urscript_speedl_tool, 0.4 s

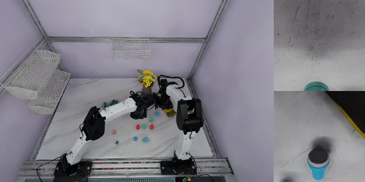R 172 791 493, -12 99 0, 99 12 -4, 50. L 18 791 425, -1 98 20, 100 1 0, 17. Camera 866, 1 77 64, 100 -1 0

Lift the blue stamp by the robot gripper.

speedl(in_tool([0.007, 0.004, 0.103, 0.02, -0.02, 0.02]), a=5) # right
rq_move(124) # right
speedl(in_tool([-0.016, -0.003, 0.070, 0.00, 0.00, 0.00]), a=5) # left
rq_move(255) # left
